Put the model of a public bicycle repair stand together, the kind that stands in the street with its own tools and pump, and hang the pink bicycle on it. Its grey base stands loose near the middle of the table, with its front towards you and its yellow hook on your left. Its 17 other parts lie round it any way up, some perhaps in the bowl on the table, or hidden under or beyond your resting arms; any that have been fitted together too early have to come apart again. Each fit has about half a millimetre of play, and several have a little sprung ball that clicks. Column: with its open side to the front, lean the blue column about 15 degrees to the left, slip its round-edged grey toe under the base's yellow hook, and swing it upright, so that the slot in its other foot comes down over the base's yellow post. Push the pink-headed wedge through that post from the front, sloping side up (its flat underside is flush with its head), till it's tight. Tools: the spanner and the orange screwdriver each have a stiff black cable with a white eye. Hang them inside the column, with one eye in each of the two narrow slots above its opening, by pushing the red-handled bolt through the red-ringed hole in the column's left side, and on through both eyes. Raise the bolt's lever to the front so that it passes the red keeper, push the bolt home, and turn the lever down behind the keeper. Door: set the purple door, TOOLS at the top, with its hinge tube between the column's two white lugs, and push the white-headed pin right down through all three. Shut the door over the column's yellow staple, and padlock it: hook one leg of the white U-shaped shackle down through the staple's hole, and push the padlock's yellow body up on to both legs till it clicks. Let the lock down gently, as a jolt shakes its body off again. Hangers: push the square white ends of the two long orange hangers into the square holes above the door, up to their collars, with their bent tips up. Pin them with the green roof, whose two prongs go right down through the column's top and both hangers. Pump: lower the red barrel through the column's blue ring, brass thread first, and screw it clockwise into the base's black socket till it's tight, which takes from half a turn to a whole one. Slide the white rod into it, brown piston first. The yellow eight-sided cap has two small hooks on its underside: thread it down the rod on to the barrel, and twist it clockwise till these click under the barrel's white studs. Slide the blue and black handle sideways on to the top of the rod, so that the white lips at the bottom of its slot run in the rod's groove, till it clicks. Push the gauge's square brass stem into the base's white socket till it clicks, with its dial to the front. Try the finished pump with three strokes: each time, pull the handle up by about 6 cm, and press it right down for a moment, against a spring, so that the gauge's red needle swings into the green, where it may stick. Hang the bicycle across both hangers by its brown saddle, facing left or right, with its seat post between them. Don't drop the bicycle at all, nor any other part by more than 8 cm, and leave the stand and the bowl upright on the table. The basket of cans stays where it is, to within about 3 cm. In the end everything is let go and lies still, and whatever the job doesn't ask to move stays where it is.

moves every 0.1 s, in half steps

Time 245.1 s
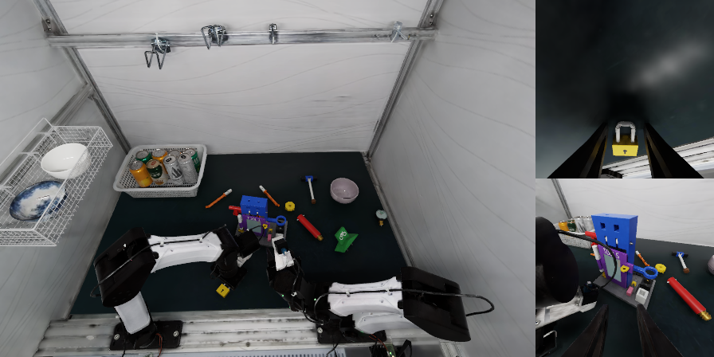C550 R503688339469527591594500533035 L467718320496600497583501444043

L500498502500500500491
L502498500500500500491
L502498500500500500491
L502498500500500500491
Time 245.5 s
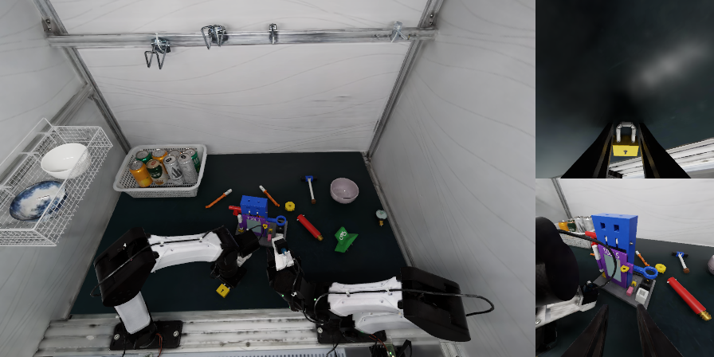C550 R503688339469527591594499533035 L467718320496600497583501444029

L502498500500500500491
L502498500500500500491
L502498500500500500491
L502498500500500500495
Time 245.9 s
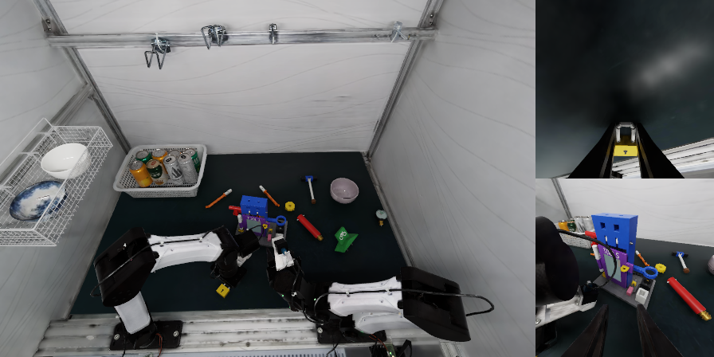C550 R503688339469527591594499533035 L467718320496600497583501444024

L502498502500500500495
L500498502500500500495
L500498500500500500506
hold
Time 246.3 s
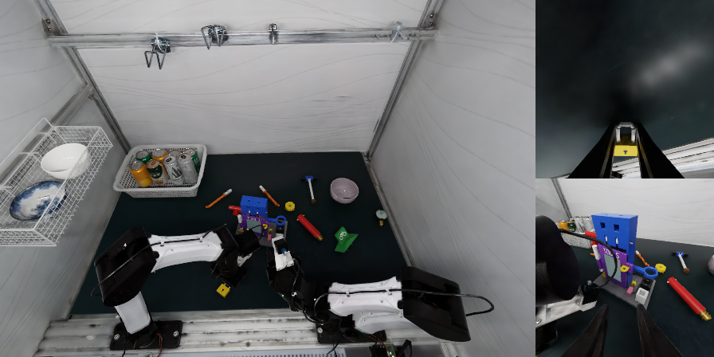C550 R503688339469527591594499533035 L467718320496600497583501444024

hold
R489490506501498508493 L494492497498502502500
R480480513504496516493 L489486493499502504500
R471488524504494516486 L498472500502504500500
R466494533506494515486 L507458509507506493500
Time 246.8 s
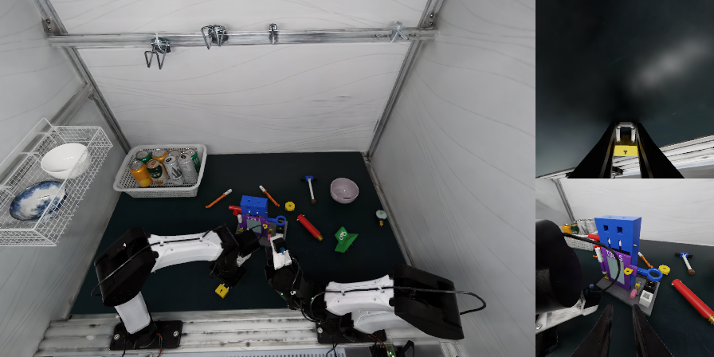C550 R501688341467526591594502534021 L466717320495600495583502444024

R464512543505496509486 L522436525519512477500
R460520550505496509489 L533418538529516464500
R457526556503498508491 L537404545539520448500
R454520559503498508494 L539404551544524441500
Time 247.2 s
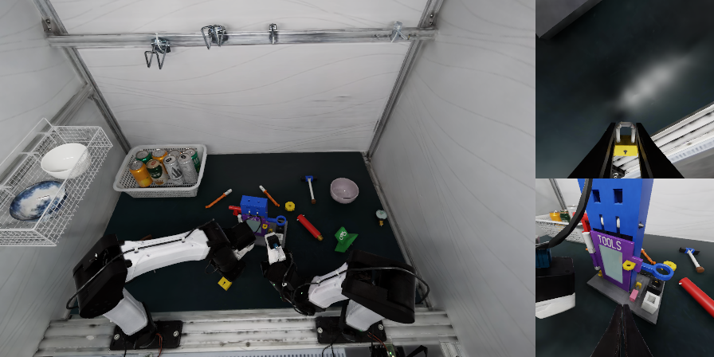C550 R498699348469529591594498533000 L470705324512599507579495439024

R449512557505498509500 L531412550548526439500
R455512555505498509500 L533418550552528436500
R464508543503496508500 L537422549555528432500
R470502534503496508500 L542418553559530429500
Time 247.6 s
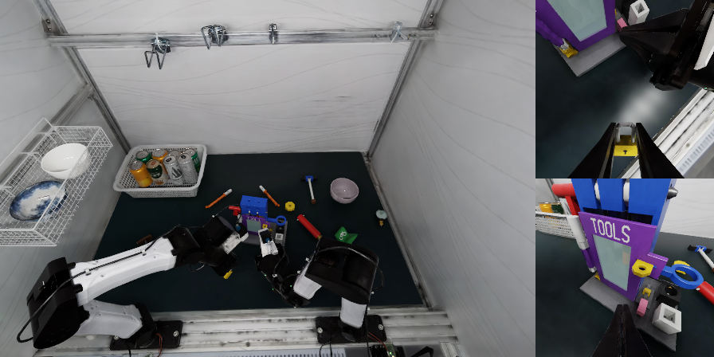C550 R493705355470530590595497532000 L471695329540588525570487430024

R478488527505496507500 L546412554563530427500
R483486526503496508500 L548404556566532424500
R492486529503498506500 L544400553568532424500
R494486531503498506500 L539392549572532423500
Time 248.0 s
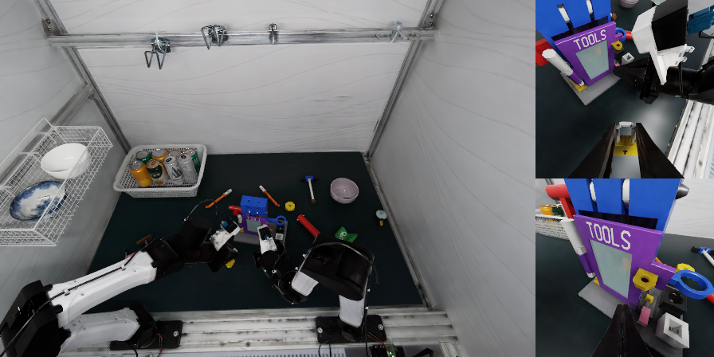C550 R492705358469529590594498533000 L473689336567565537559484421024

R494488529 L534390544575530425500
R494490527 L529386538576530425500
R491490525 L524388531575528429500
R491488521503500504500 L520390526574528433500
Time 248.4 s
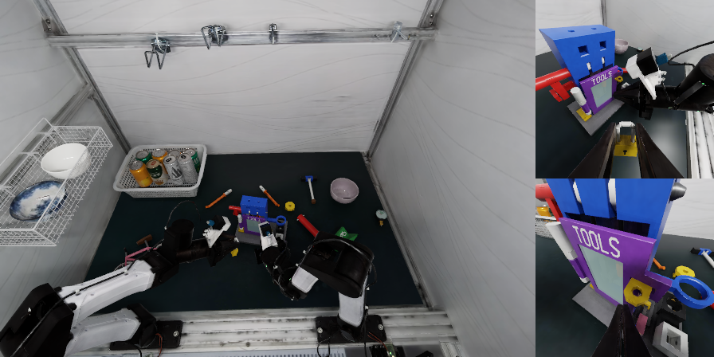C550 R493705361469529591594498533000 L474684342584534542548487413024

R490488517 L515408518567524442500
R492490513 L508418513560522449500
R494494513 L505434509549518457500
R495494511 L503446508540514464500
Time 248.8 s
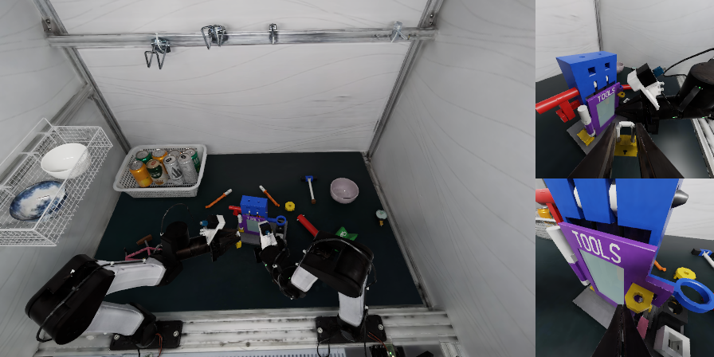C550 R492704361469529591595498533000 L475683347591512539540492409024

R495494511 L500456502532512471500
R495494509 L499462496525508478500
R495494507 L497458492524506483500
R497496505 L497460490522504487500
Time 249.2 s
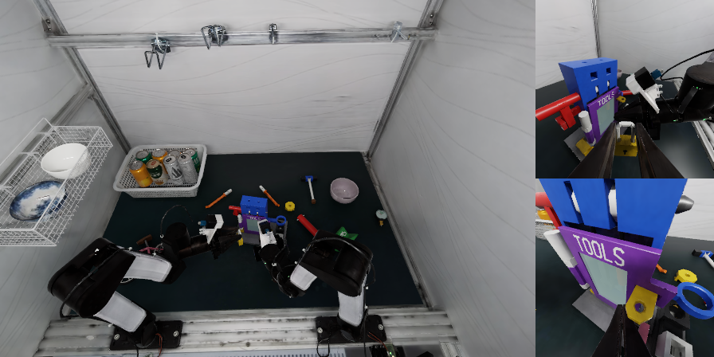C550 R492704362469528591595499533000 L476682348593504537537493407024

L495464491519502489500
L495472491517502492500
L495476491513502494500
L495478491513502494500
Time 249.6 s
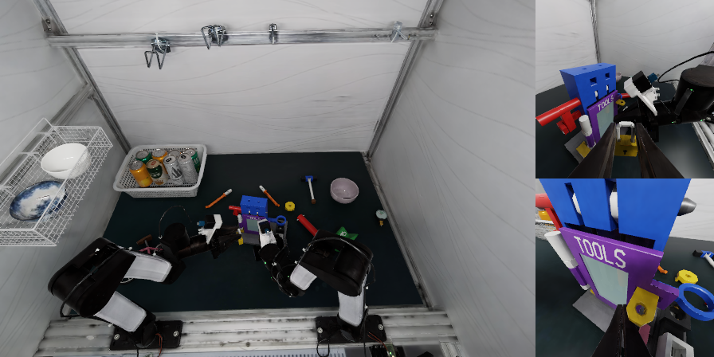C550 R492703362469528591594499533000 L476681347593502536536495407024

L495480495513500494500
L497478496511500494500
L498480498510500497500
L500488500506500497500
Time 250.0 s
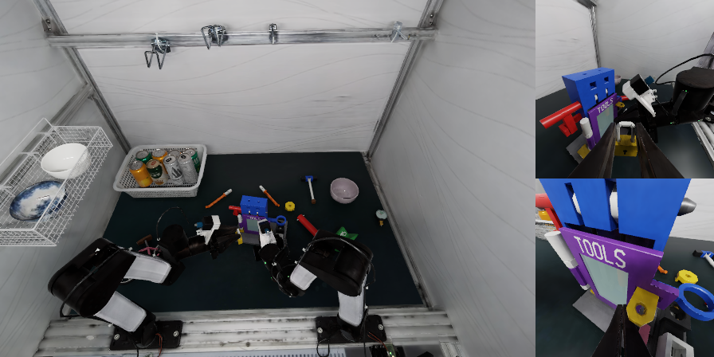C550 R492703362469528591594499533000 L475679347593499536536498407024

L500492500
L500494500
hold
hold
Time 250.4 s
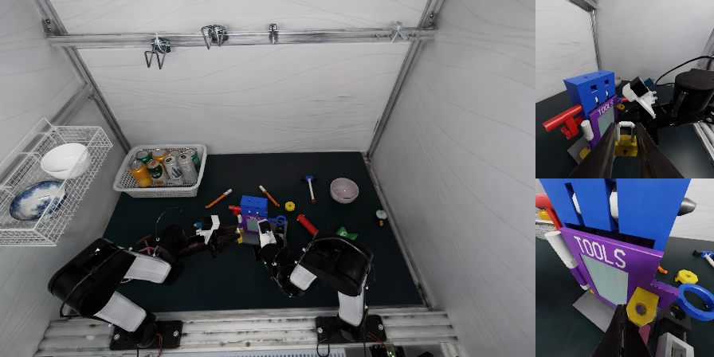C550 R492703362469528591594499533000 L475678347593498536536499407024

hold
R505500495
R511504488500504498500
R519508475497506494500
R529512462493508491500
R540508440492510485500 L499502504500498502500
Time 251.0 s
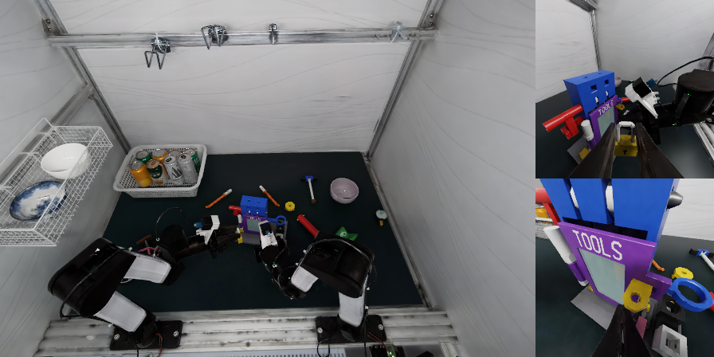C550 R494704360471529591595498531000 L475678347593497536536499407024

R540502426490510483500 L497504506498496502500
R530480413494508487536 L505508509496494503500
R526468408496506488536 L514512512497490505500
R518456413499504494522 L538512509495492505500
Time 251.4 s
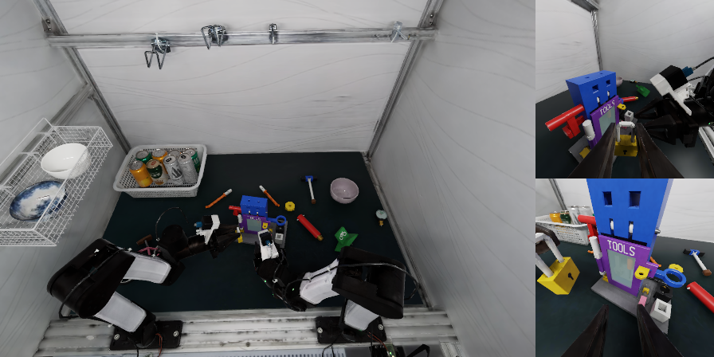C550 R493695347469529591595499533035 L476678347593498538538499407024

R515452421500502498500 L557510506495494507500
R518468443499502496500 L571504504497498506500
R515476460499502496500 L574506506499498506500
R515492480499504494500 L558512508499498506500
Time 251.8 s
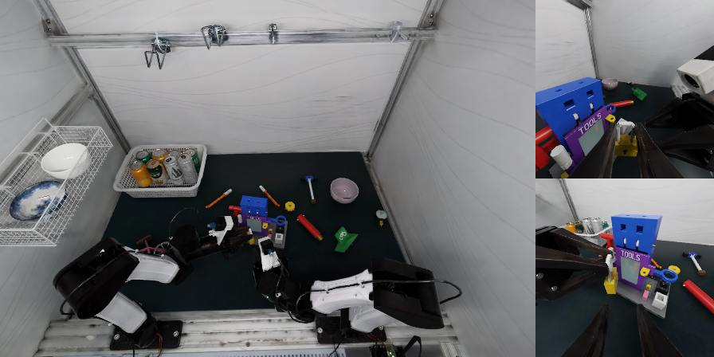C550 R493688338466527590594502534035 L486677345594498535535499406024

R513500488499504494500 L545514508497498506500
R511504492499504494500 L526512511499496504500
R509502493 L516510512
R507500491 L512512511
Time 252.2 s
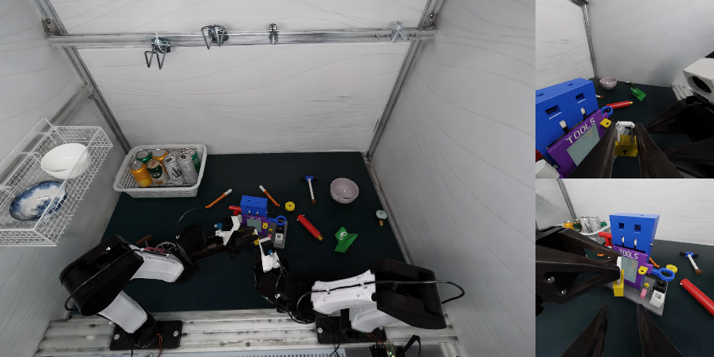C550 R494688338468528591594500533035 L490677345594500535535499406024

R505500491 L509510509
R505498493 L509506509
R504498497 L509506507
L509504505
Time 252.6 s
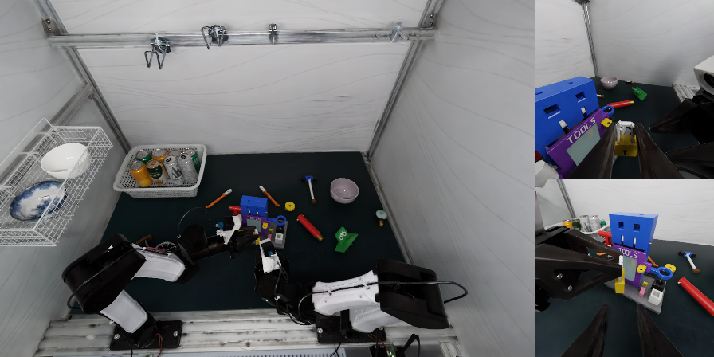C550 R494688337469528591594499533035 L490678346593500536536499407024

L506502503
L504502501
hold
hold
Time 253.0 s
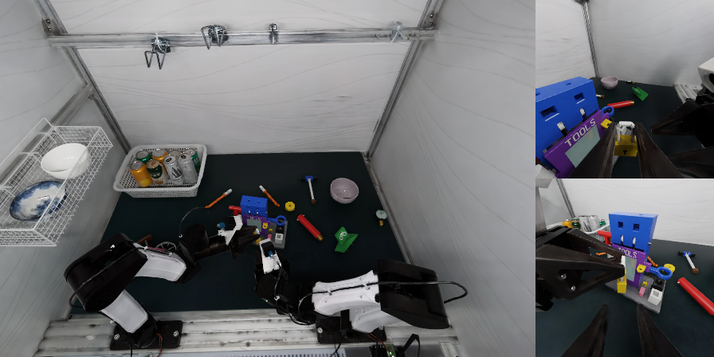C550 R494688337469528591595499533035 L491678346593501536536500407024

hold
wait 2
R486486512506496513500
R471472522512494529500
R473496536511494521500
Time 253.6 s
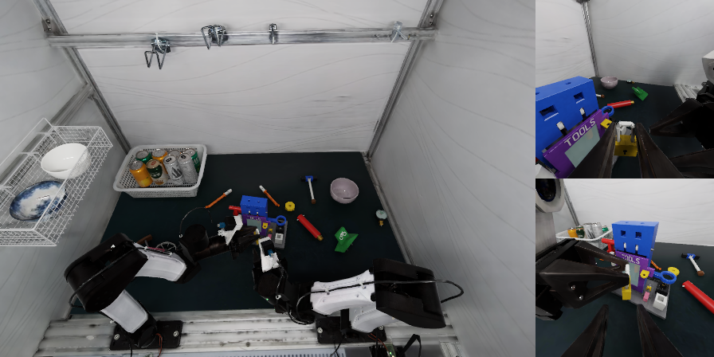C550 R492686339467523591594505533035 L491678346593501536536500407024

R486530544509496505500
R495536537506498497500
R496526529
R494510517
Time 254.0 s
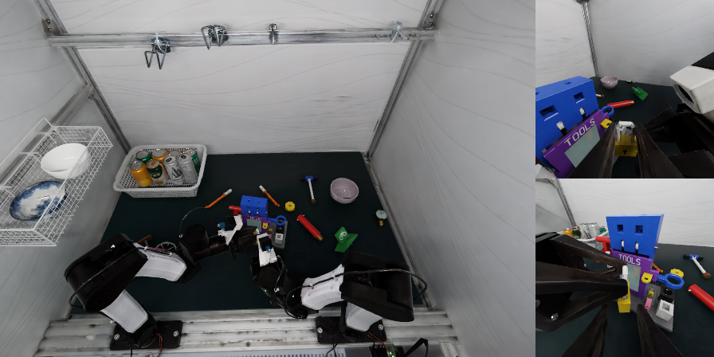C550 R491690345468521592595504532035 L491678346593501536536500407024

R498506512500496500500
R499510506
R501510504
R501510504
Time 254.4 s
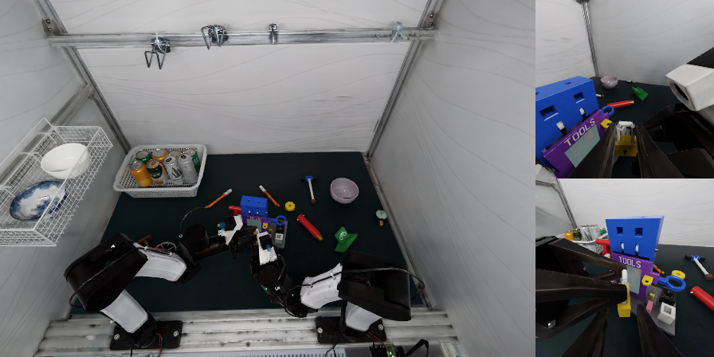C550 R490690345467520592595505532035 L491678346593501536536500407024

R501510504
R501510504
R500510502
R500510500499498496495
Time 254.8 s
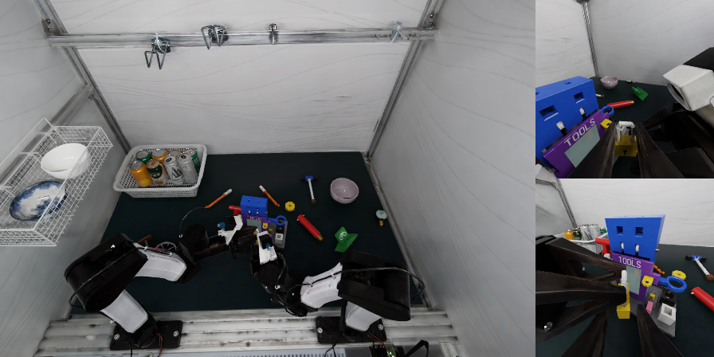C550 R490690346467521592594505533035 L491678346593501536536500407024

R502508500500498498495
R502506500500500498491
R504502499500500500491
R504502499500500500491
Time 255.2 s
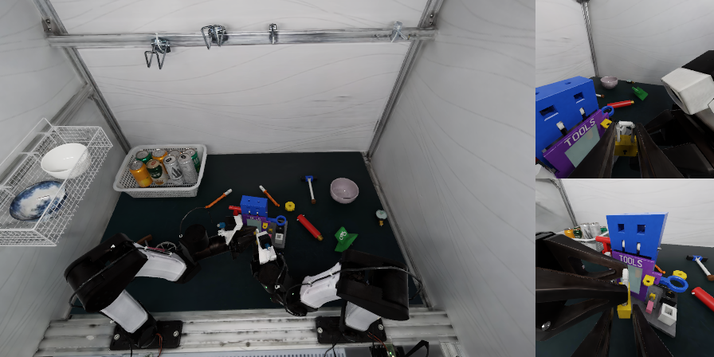C550 R490691346466521592594504534023 L491678346593501536536500407024

R504502499500500500491
R502502500500500500491
R500500500500500500492
R500500500500500500493
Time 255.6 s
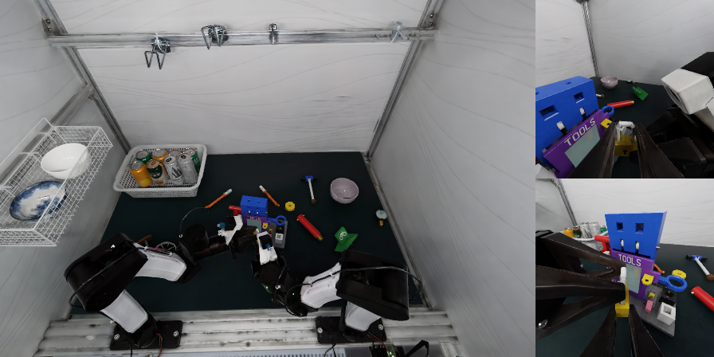C550 R490691346466521592594504534014 L491678346593501536536500407024

R500500498500500500495
R500500500500500500495
R500500500500500500506
hold
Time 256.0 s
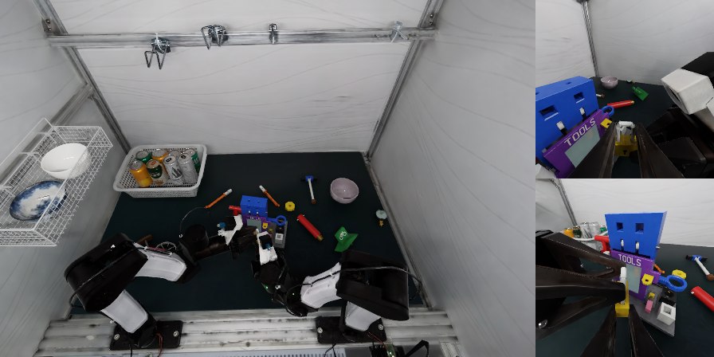C550 R490691346466521592594504534013 L491678346593501536536500407024

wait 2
R497506496500498498500 L498490502502500498500
R497512494499498496500 L499480504505500495500
R499518492497496492500 L499474504507500495500
R501522494497498490500 L499466504509500493500
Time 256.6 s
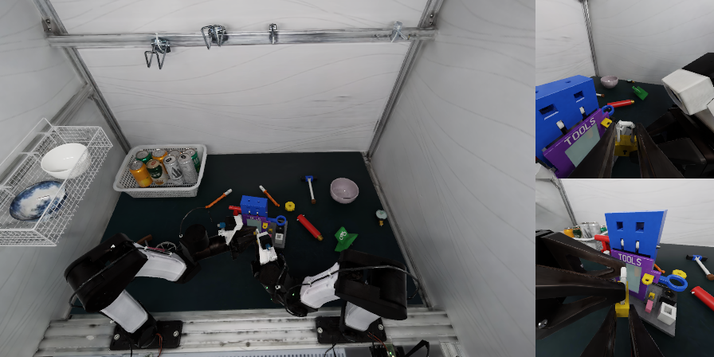C550 R490691346466521592594504534013 L491679346593501536536499407024

R503524494496498488500 L501460504513500490500
R503528494496498488500 L501456504513500490500
R503530494496496488500 L501450504514500488500
R503532494496496488500 L501448504516500488500
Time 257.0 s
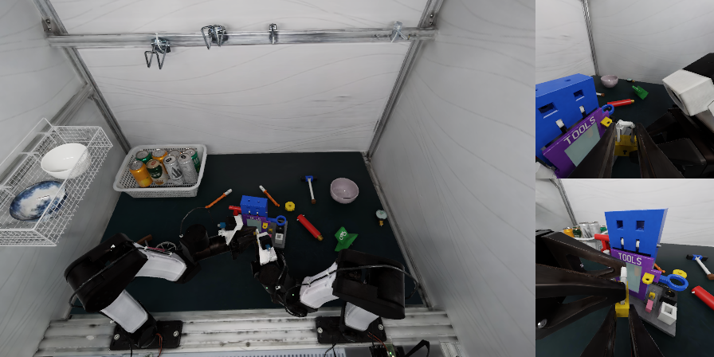C550 R490692346466521592594504534013 L491679346593502537537499407024

R503530494496496488500 L502444502516502488500
R503530494497498490500 L502444500516502488500
R503532494497498492500 L502446502514502488500
R501532496497498494500 L502448502514502488500
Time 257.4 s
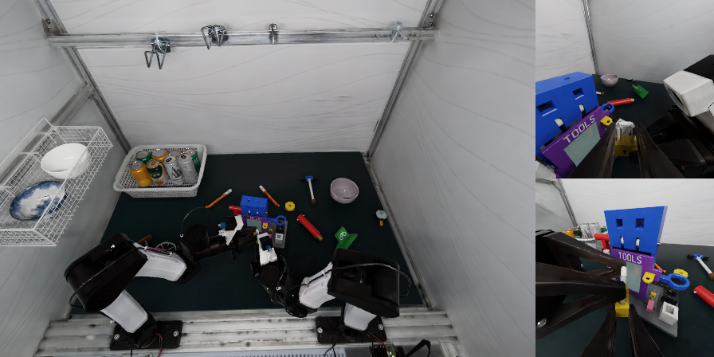C550 R490693346466520592594505534014 L491680346593503537537499407024

R499534496497498496500 L502452502513502490500
R497536496497498496500 L502454500511502490500
R497540496499500496500 L502456500509502491500
R498542498 L502458500507502491500
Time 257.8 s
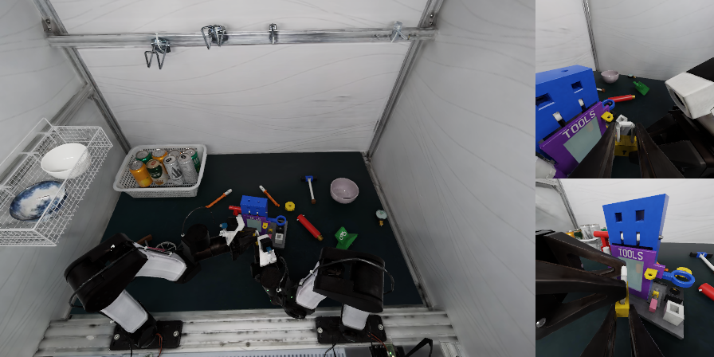C550 R489695346466518592594508534014 L490683347592507538538498407024

R500546498497500492500 L502454498507502489500
R503548495496500488500 L503450495508504487500
R503542495496500486500 L503442495510504486500
R505536495496500484500 L505438495512506484500
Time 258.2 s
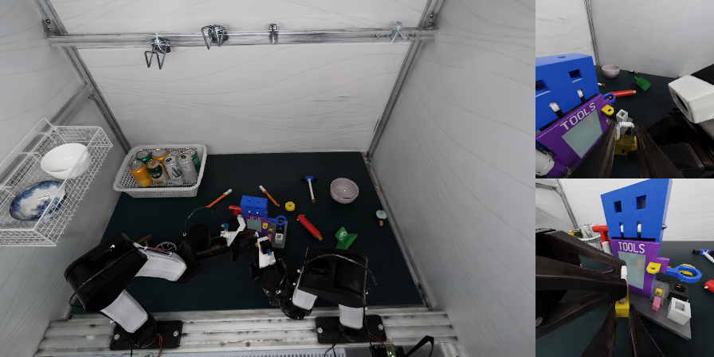C550 R489698347465516592594510534014 L490685347592511538539497408024

R507532495496500484500 L505434495514506482500
R507530495496500484500 L505432495516506482500
R507530495496500484500 L505432495516506482500
R507530495496500484500 L505432495516506482500
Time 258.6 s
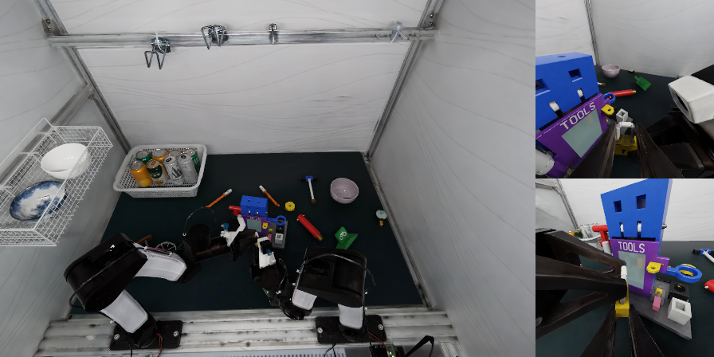C550 R489698347465516592594510534014 L490685347592512538539497408024

R507530495496500484500 L505432495514506482500
R507530495494500483500 L505436495514506482500
R508534497494500483500 L507440495514506482500
R508538497493500481500 L508446497512504484500
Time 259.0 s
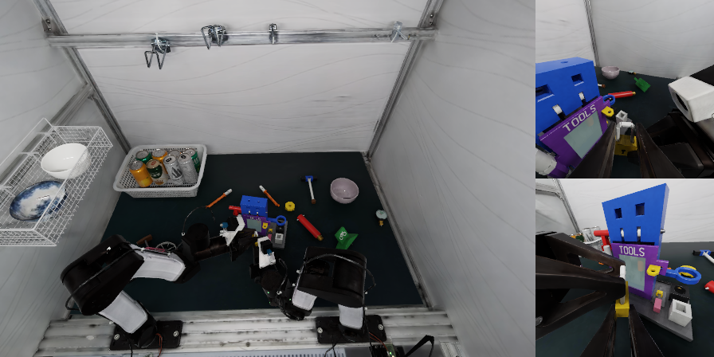C550 R488696346465514593594512533014 L490684347592511538539496408024

R510540497493500481500 L508448497512504484500
R510540497493500479500 L508450497514504486500
R510544497491498477500 L508456497512504486500
R509548495491498475500 L506460497513504488500
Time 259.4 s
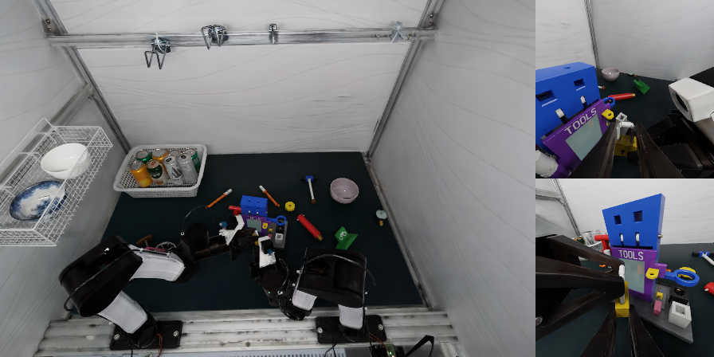C550 R488695347466512593594513533014 L490682347592509538539496408024

R507550495491498475500 L506462497513504488500
R507552495489498475500 L506466497513504490500
R509554495489498475500 L506468497511504490500
R507556495488498473500 L504468497511502490500
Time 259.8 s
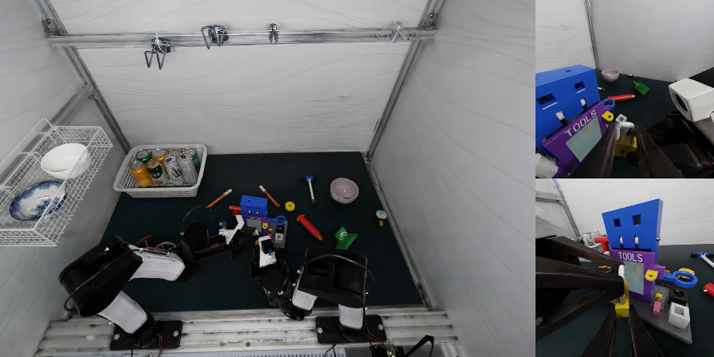C550 R489694347466511593594513532014 L490681347592508538538496408024

R507556495488498473500 L504470497511502490500
R507558495488498473500 L504470497511502492500
R507558495488496473500 L504472497511502492500
R509564495486496470500 L502480498507502495500
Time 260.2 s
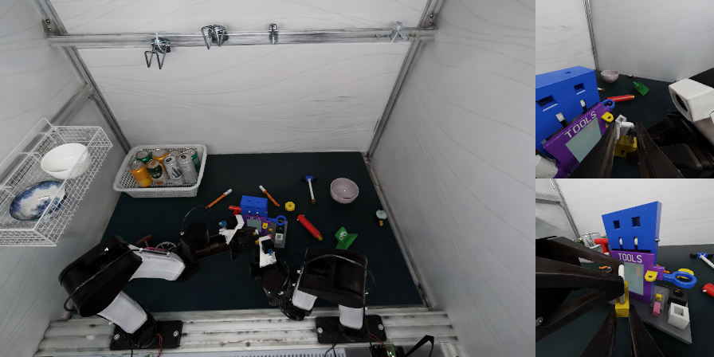C550 R489694347466511594594514532014 L490681347592508537538496407024

R511570494483496468500 L502490500504502497500
R511572492479496467500 L500496500502500500500
R513576490477496463500 L500502500
R513576488474494461500 L498504502500498500500
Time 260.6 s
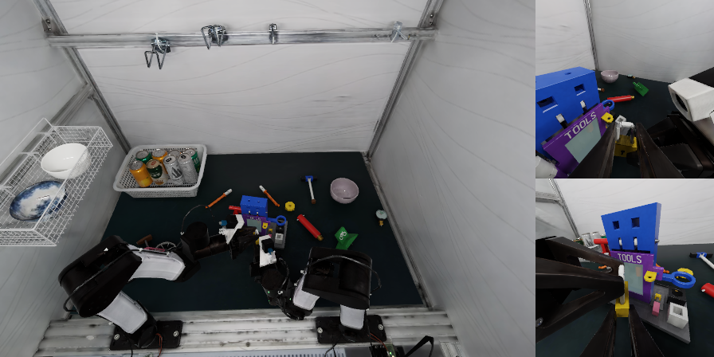C550 R489693347467513593594513532014 L490681347592507537538495407024

R514580488472494461500 L497506505
R514576486472492461500 L497506505
R514574486471492462500 L497506505
R514570486471490462500 L496506503
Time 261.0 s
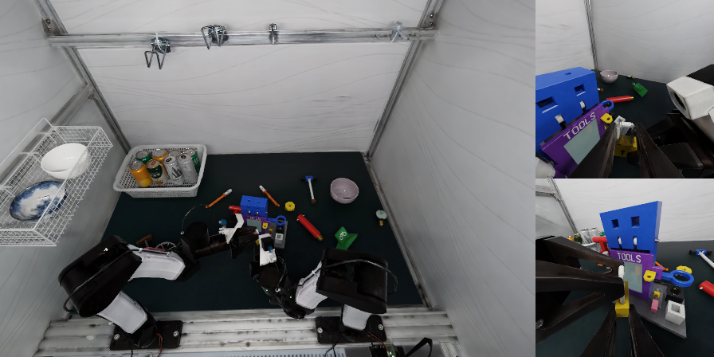C550 R490694346467520592594511531014 L491678346593505536536494407024

R514568486471490464500 L495508505505498503500
R511546488474492475500 L491534507497492510500
R501496496483496496500 L484608518476484530500
R492468501491500511500 L485640522463484537500
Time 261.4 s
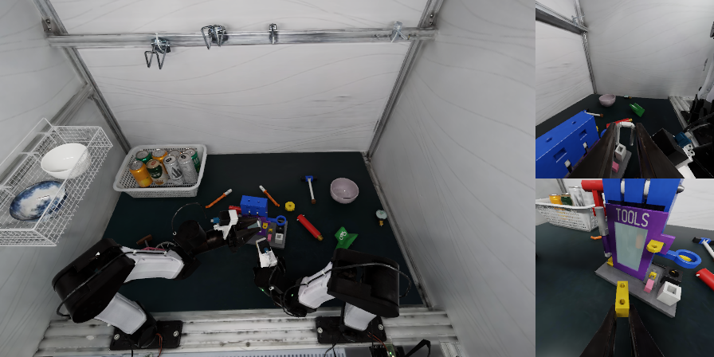C550 R492704343468537587593498536014 L492665344594488531532505405024

R487456506496500517500 L487632520464484535500
R485460508498502516500 L488608518468486531500
R487464508500502516500 L492578513475490524500
R485466510502502516500 L493556509480494517500
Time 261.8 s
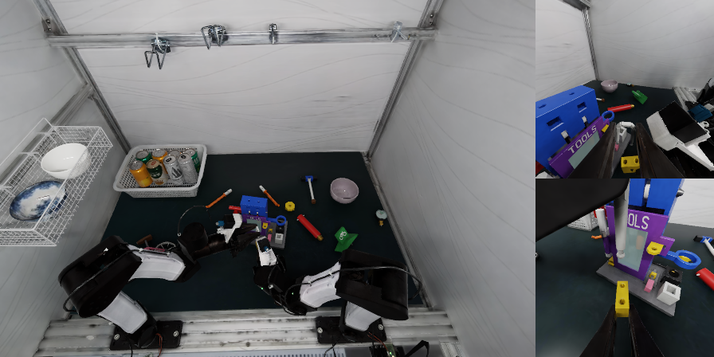C550 R492703343467539586593498536014 L491675346593499536536500407024

R487464510502502516500 L496544503484498514500
R487464510502502518500 L498536500485500510500
R487464510502502518500 L498528498489500508500
R487466508502502516500 L500518498493500505500
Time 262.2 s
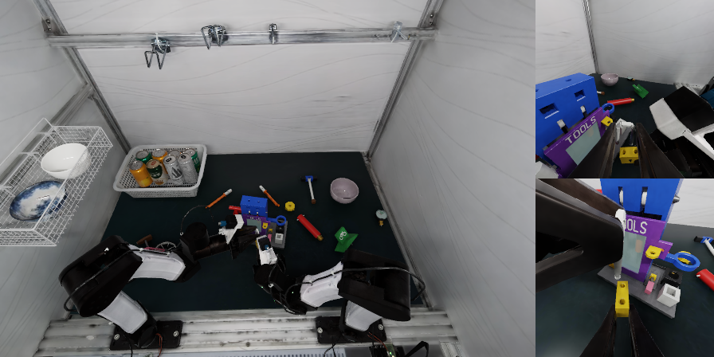C550 R492701344467538586593501536014 L491679347593505537537497407024

R489476506502502512500 L500510498
R492486503501500508500
R498496500
L500496498
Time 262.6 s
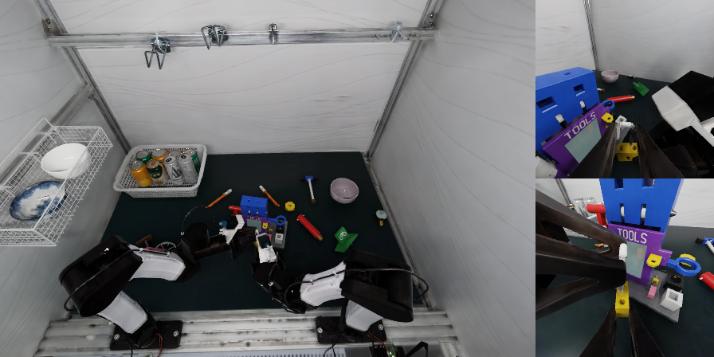C550 R490699344465536587593505535014 L490681347592507538538496408024

L500496498
L500496498
L500494500
L502494500
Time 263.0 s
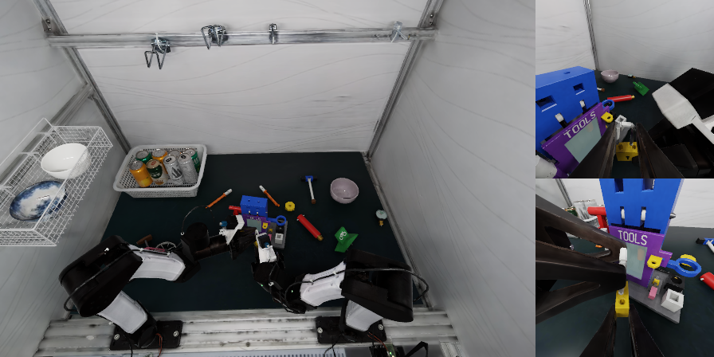C550 R490698344465536587593506535014 L490681347592507538538496408024

R502504500 L502494500
R502504500 L500494500
R504504499 L500494500
R504504499 L502494500
R504504499 L502494500
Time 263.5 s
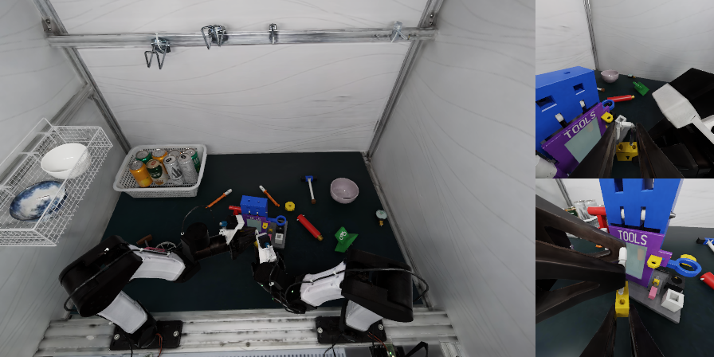C550 R490699344465536587593506535014 L490681347592507538538496408024

L500496500
L500496500
L500494500
L500496500
L500496500
R499490504505500503500 L505478503507502491500
R497480508511500507500 L509460505514504484500
R504482514513498508500 L516466516513504480500
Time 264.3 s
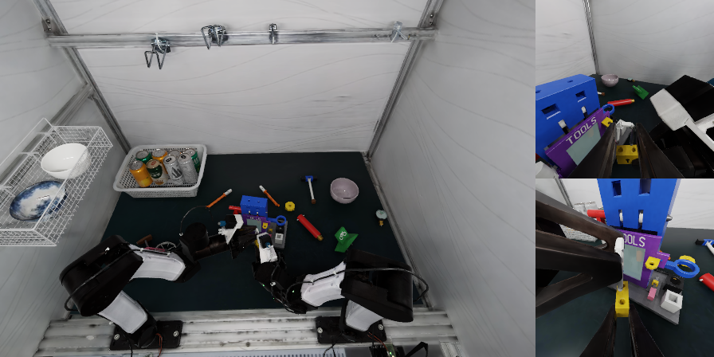C550 R491698345464533587593507535014 L491678347593502537537498407024

R512488516515498506500 L524480525510504483500
R519502522514500502500 L527492535506504487500
R519512524514500498500 L527494537505502489500
R520520526511500494500 L523494535505500491500
